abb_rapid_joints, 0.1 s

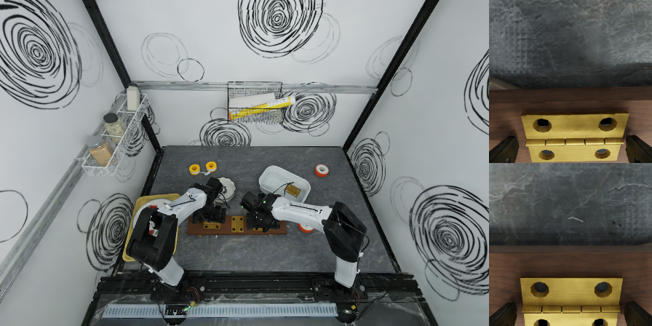R joints 53 109 77 -51 9 52, 242 -20 44, 19 0 -98, 2 -100 1, 89. L joints -21 94 58 -54 1 -21, 252 204 45, 0 -1 -100, 0 -100 1, 88. Camera -122 74 900, 64 -2 -77, 0 -100 2
T_ROB_R: MoveAbsJ [52.9,109.1,76.7,-51.0,8.8,52.0], vmax, fine, tool0;
T_ROB_R: g_MoveTo 89.4;
T_ROB_L: MoveAbsJ [-21.1,93.7,57.8,-54.3,0.7,-20.9], vmax, fine, tool0;
T_ROB_L: g_MoveTo 88.4;

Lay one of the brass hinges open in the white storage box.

T_ROB_R: MoveAbsJ [53.1,109.5,75.7,-49.7,8.8,51.6], vmax, fine, tool0;
T_ROB_R: g_MoveTo 90.0;
T_ROB_L: MoveAbsJ [-21.2,95.2,57.8,-53.8,0.5,-20.9], vmax, fine, tool0;
T_ROB_L: g_MoveTo 89.8;
